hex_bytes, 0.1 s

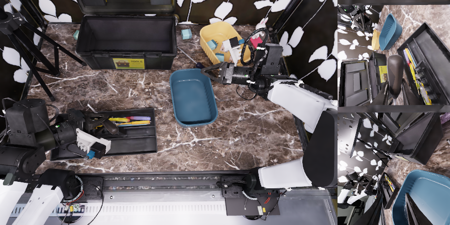R 142 521 359, -93 25 28, 36 80 48, 46. L -180 530 186, 67 54 51, -23 80 -56, 26. Camera 700, 3 93 38, 100 -3 0

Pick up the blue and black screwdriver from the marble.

8478A47E478782376280E7AF87E7BE76677F77AFFF
